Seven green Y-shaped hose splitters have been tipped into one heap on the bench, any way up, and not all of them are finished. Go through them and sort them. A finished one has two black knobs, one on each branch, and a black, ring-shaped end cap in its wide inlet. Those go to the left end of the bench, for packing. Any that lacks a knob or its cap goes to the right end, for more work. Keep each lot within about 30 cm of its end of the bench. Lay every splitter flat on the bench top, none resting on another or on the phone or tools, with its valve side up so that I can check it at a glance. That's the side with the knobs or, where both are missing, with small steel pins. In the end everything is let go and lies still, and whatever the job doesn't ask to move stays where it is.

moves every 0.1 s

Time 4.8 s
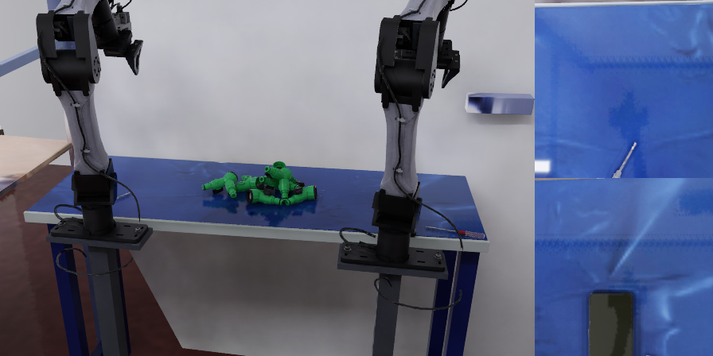C523 R582573567506589545598503482092 L407573598507589546598501482092

R493503500501497500464 L507505497501504499464
R486507499503494501464 L515509493503508498464
R469515498507486501481 L534520484507518494481
R454516499513478502500 L552523478513528491500
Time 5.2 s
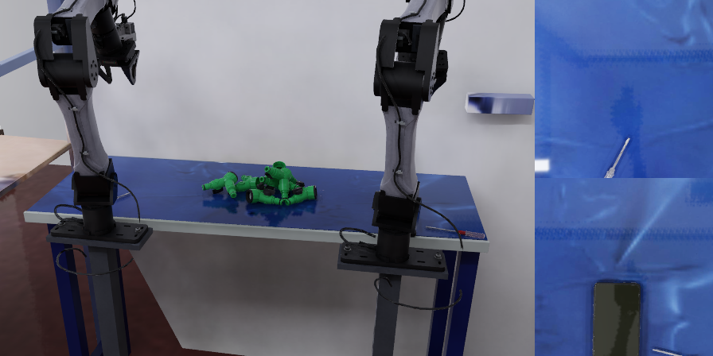C523 R578580564501591542599505487057 L411580594512589544597499475057

R438517502520469503500 L567526473518538487500
R430517506524464504500 L575526475521543484500
R426519509525460506500 L579527477522547482500
R424518511526458507500 L582526478522549481500
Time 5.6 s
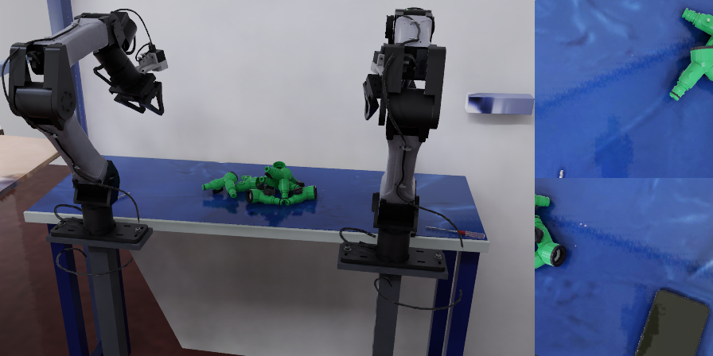C523 R557592561480584551597509522057 L432595582541581542578493438057

R424517512527457508500 L580522480522549480500
R422516511528456509500 L577518480523547479500
R426511510527458510500 L562507486520538481500
R430507510527461510500 L549497490518530483500
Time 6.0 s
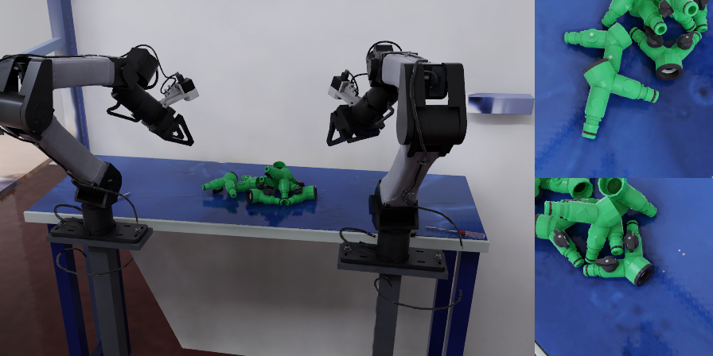C523 R534605560453574548579511561057 L452608573567569528544493411057

R445497511524470510500 L531484498515519486500
R458491510521477509500 L520484500511512490500
R474485511517485507500 L513487500507508493500
R483485509513490505500 L509491498505506495500
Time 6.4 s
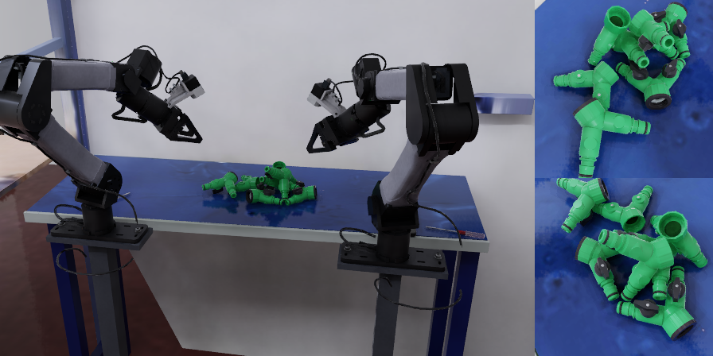C523 R524608561440565547565505576057 L457605574574561528536498407057

R488486506509493504500 L508493497503506496500
R490489504507494504500 L507494496502506496500
R491491502505495503500 L505495496501505497500
R492491502505495503500 L504497497501503498500
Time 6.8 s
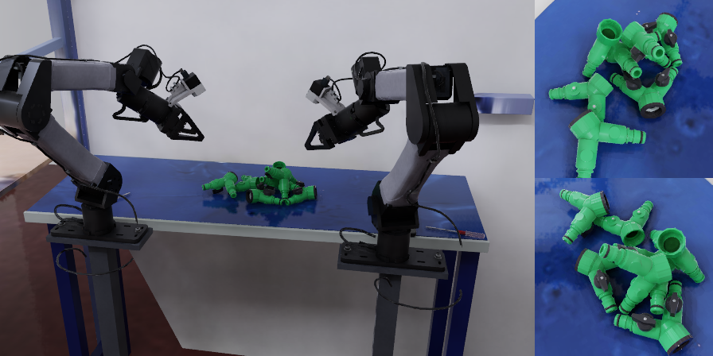C523 R523606562438562548563503578057 L458604573577559526532499405057

R494493501504496502500 L502499498
R496495501503497502500
R498497500
hold
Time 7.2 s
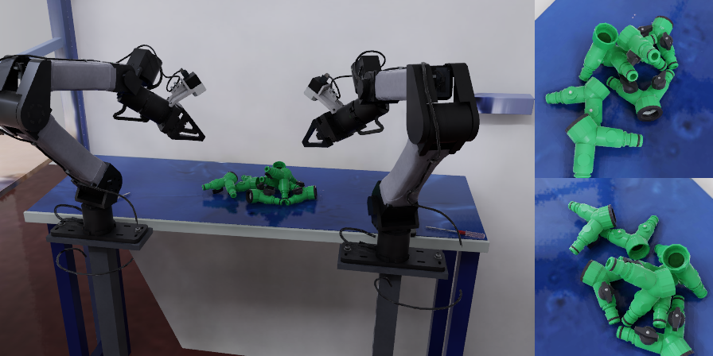C523 R521604562435559548560502580057 L459604573578558525531499405057

hold
hold
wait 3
R510500501497505499500 L503500500497499502500
R518499502496510498500 L508500500494499504500
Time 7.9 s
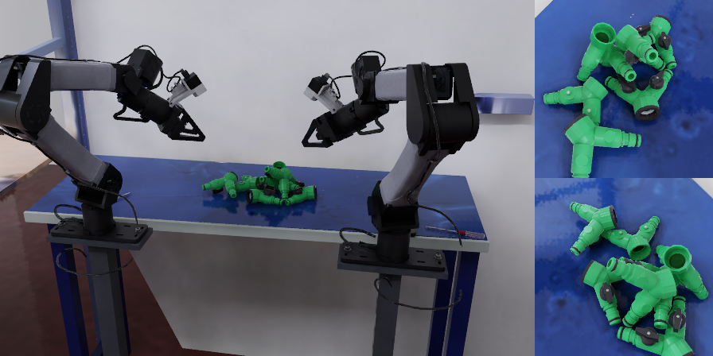C523 R522604563435559548560502580057 L459604572578558524530499404057

R536497502492519496500 L519500500488498510500
R551495502488528494500 L527496503484495516500
R551492502487528494500 L534497505482490524500
R543490500489525495500 L534500505482485529500
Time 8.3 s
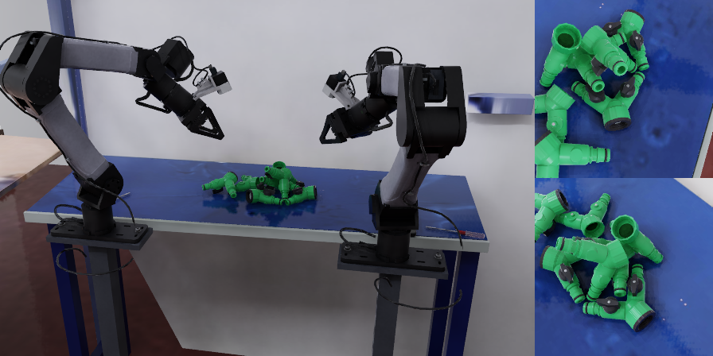C523 R534603565448564556576505565057 L473603571569571511526489404057

R527495497491517496500 L532503505486480533500
R517499495492511497500 L529504506490477535500
R510497495495507498500 L526507507495475537500
R509494497497506498500 L523508507500474538500
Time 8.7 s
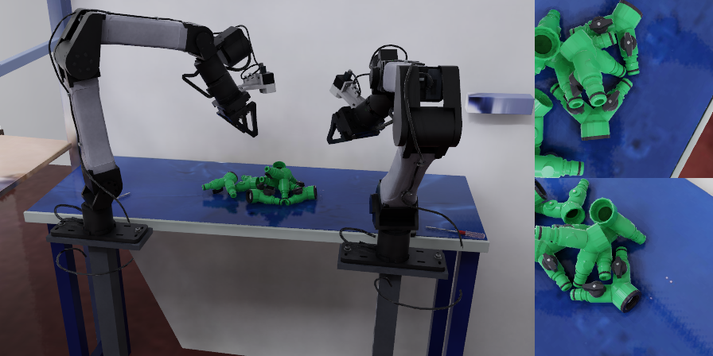C523 R537604564453568556580507559057 L491602570545589509539489409057

R508493498498506498500 L517507508506474536500
R508493499498506498500 L511506508510475533500
R507494499499505499500 L499505509510478528500
R505497499499503499500 L491504510510482523500
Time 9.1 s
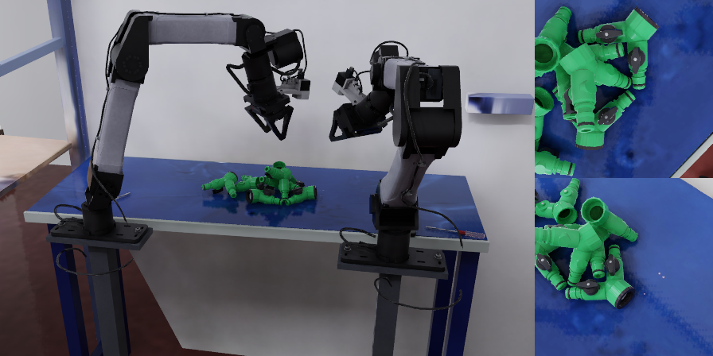C523 R539603564456569557583507556057 L503603569522596519553504416057

R503499498 L482504511508486518500
L479503510506490514500
L480502509505493511500
L485502508504495509500
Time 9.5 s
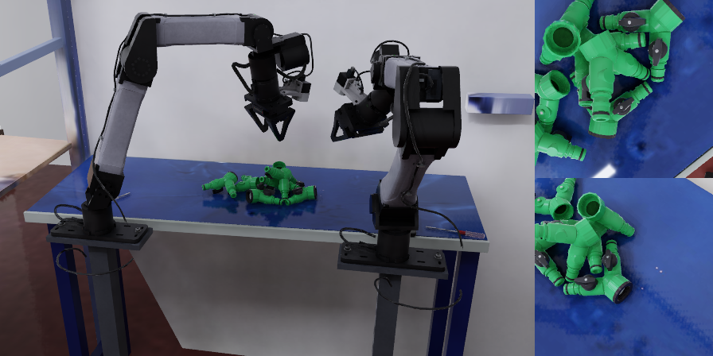C523 R540603563457570557584507555057 L501604570514596523558511420057

L487501508504496508500
L488501507503496508500
L490502506503497507500
L492503504502498505500
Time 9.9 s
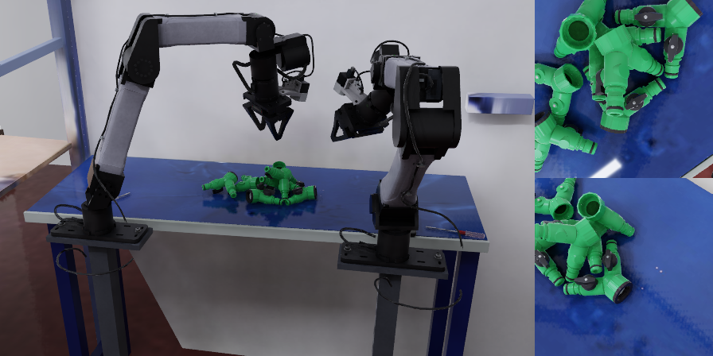C523 R540603563457570557584507555057 L499604572509596526560515421057

L494503503501499503500
L497501501
hold
hold
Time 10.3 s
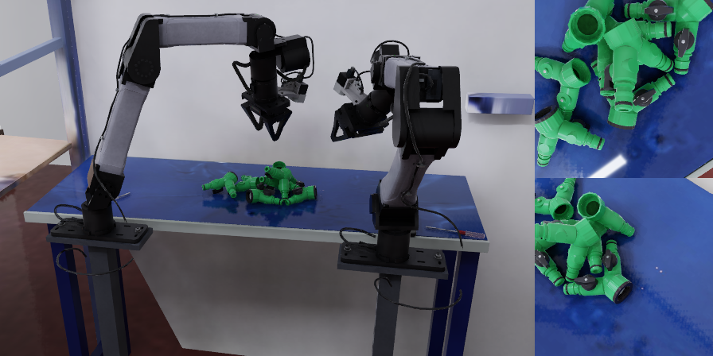C523 R540603563457570557584507555057 L498604572507596526560517422057

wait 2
L500507501
L499512503
L499526506499501498500
L502534510499502495500
L505539514500502493500
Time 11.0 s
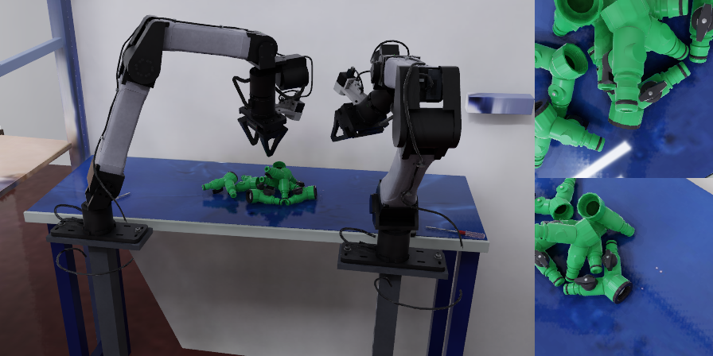C523 R540603563457570557584507555057 L494616573500597524560520422057

L512535517500503489500
L518528515501504488500
L521525513501504488500
L520519510501504489500
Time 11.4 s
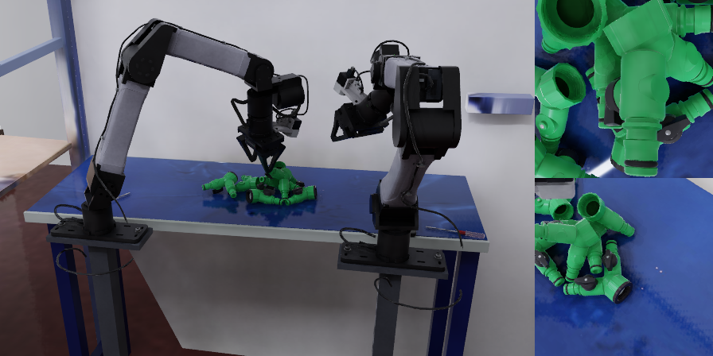C523 R540603563457570557584507555057 L494627577503597526560519422057

L517519508500504492500
L514516506499503494500
L512514504498503495500
L509510501498503496500
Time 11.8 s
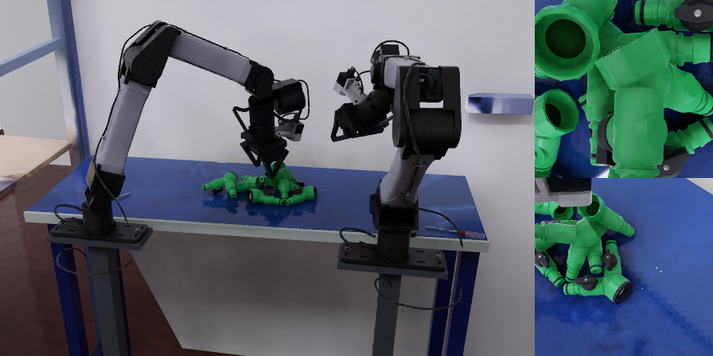C523 R540603563457570557584507555057 L497630579506596527560518422057

L507507500498503496500
L506506499497503497500
L505506499497503497500
L505505499497503497500
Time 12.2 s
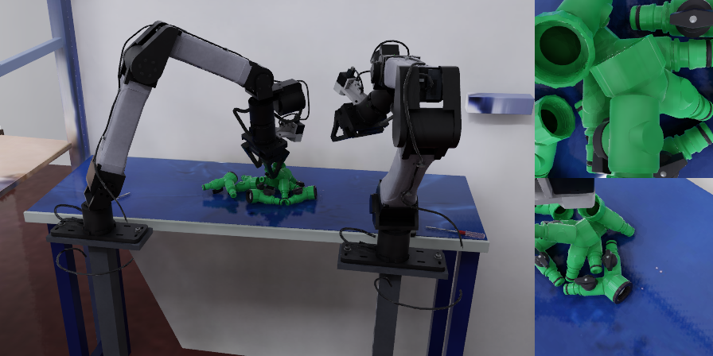C523 R540603563457570557584507555057 L498631579508596527560517422057

L504505499498502498500
L503503499
L502502499
hold
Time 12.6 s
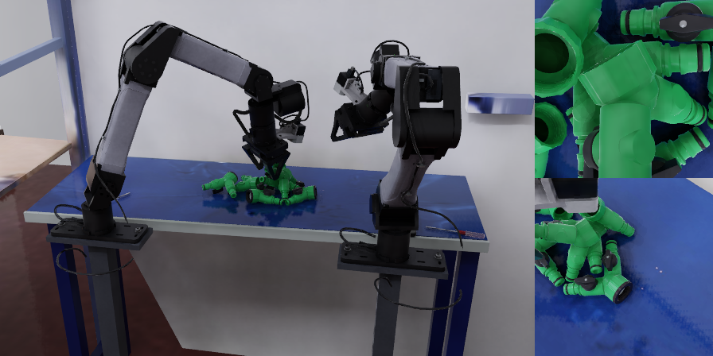C523 R540603563457570557584507555057 L498632579510596525559514421057

hold
hold
hold
L499500500500500500460
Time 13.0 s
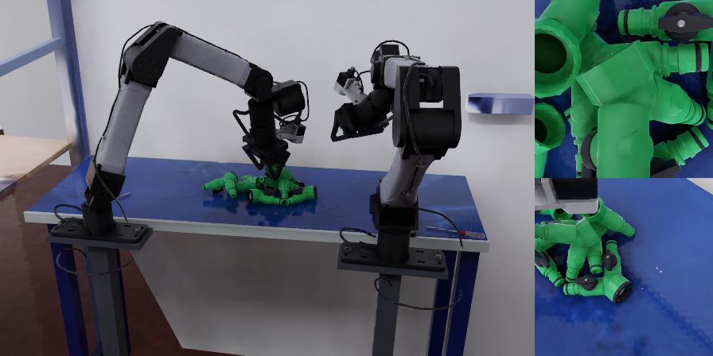C523 R540603563457570557584507555057 L498632579510596525559514420047

L499500500500500500460
L500499500500500500463
L500499501500500500481
L500499500500500500482
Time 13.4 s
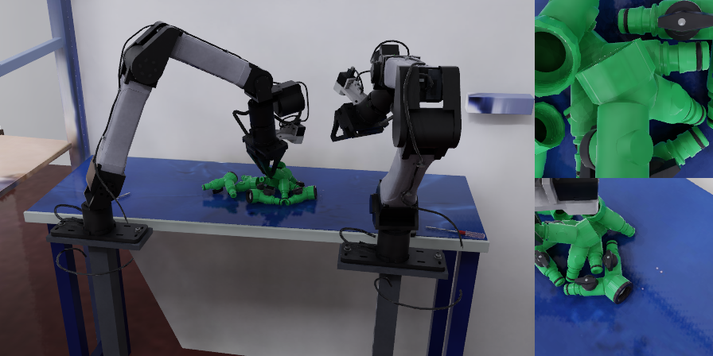C523 R540603563457570557583507555057 L498632579510596525559514420019

L500499501500500500482
L500499500500500500482
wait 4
R498495505496502503505 L500495500
R497489509492503505505 L500491500
R494476520481508512500 L500476500
R490470525470512518500 L501461501
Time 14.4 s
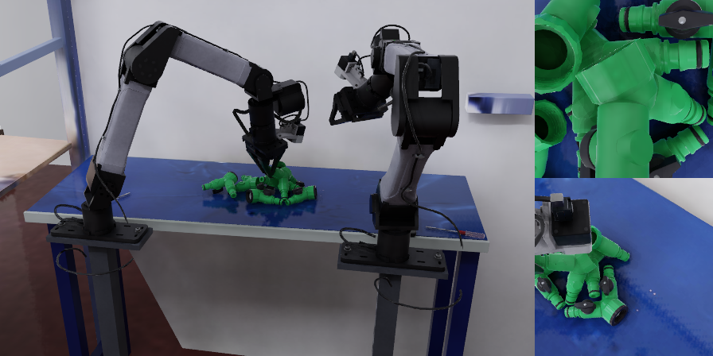C523 R539592571455569558585512552061 L498630579510596524559514420019

R487470526460516521500 L502442502501501498490
R486473520454518523500 L500432501501503497490
R487484505458516519500 L498438501502511494490
R487494493462513515500 L496446502503518490490
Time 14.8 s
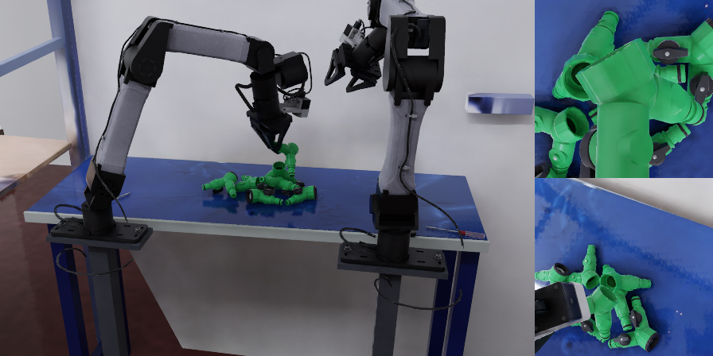C523 R537578586449573546586539532061 L501615581515595525555513418019

R490509480469508510500 L497461505507528485490
R492515477476505506500 L502469508512535479490
R493518478481503504500 L511477510520541475490
R494516482485501502500 L523476514526544471490
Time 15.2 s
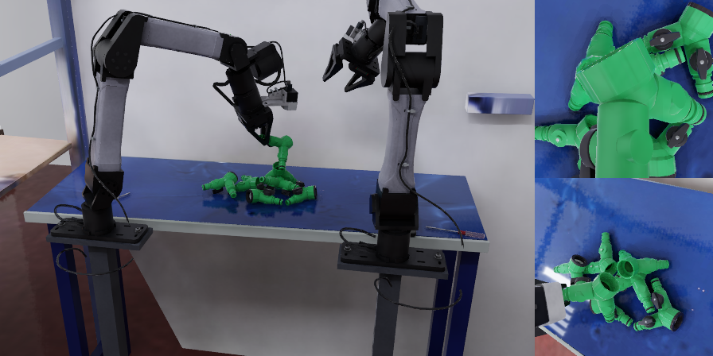C523 R536578584447576539585548522061 L496613583533591523531513406019

R495515485487501502500 L532471516534546469490
R495514486488500502500 L536464519540546467490
R496513488489500501500 L536459520548545467490
R497511492492500501500 L536454520553544467490
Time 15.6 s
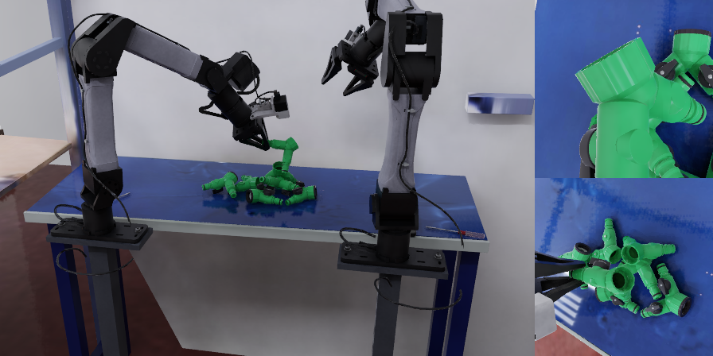C523 R535580582446578533584551518061 L499617587560575526496536407019

R499508495495500500500 L535450519559542468490
R500504497 L534445519564540468490
R500503498 L532443517569537470490
R500503499 L530445516573534471490
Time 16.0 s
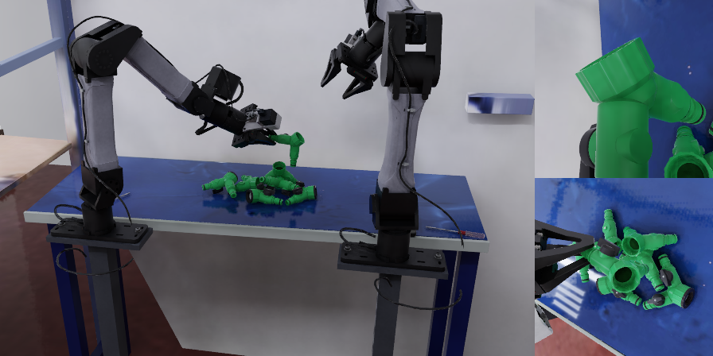C523 R535581581446578531584551516061 L504614593584546530478578441019

R500503500 L526452513573529475490
R500502500 L521453509572525477490
L516450504562519479490
L511450500551515481490
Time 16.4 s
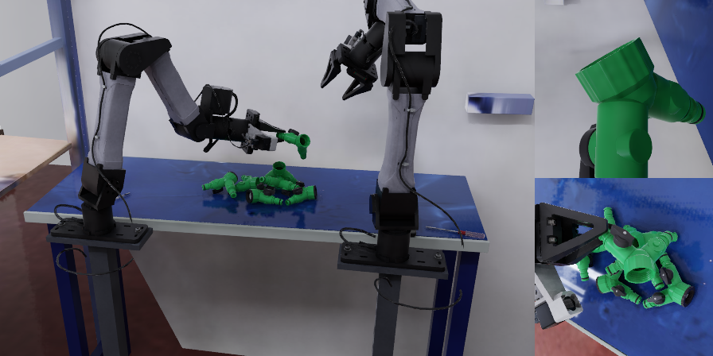C523 R535581581446579530584551516061 L509613598595518526482598495019

L507454495536510484490
L505462494524507488490
L503469494515505490490
L503475495510503492490
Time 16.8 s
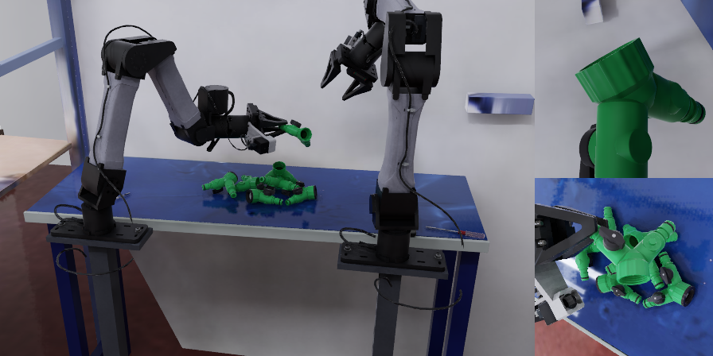C523 R535581580446579530584552516061 L510607597597507523489598516019

L502479496507502493490
L502482496506502494490
L502484497505502495490
L501488497503501496490
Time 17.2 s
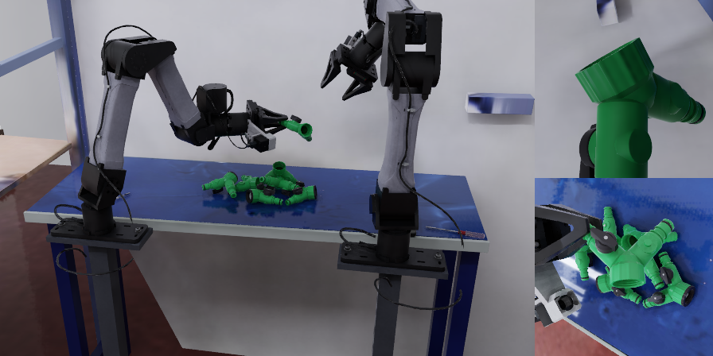C523 R535581580446579530584552516061 L510604597598502522493598521019

L501492498
L501495499
L501498499
hold
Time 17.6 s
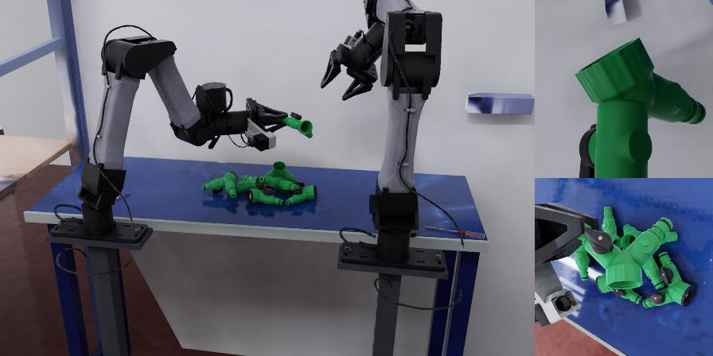C523 R535581580446579530584552516061 L510602597598500522495597522019

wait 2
R499505501500501502500
R496511502500501505500
R490521504500501509500
R483524507502501513500
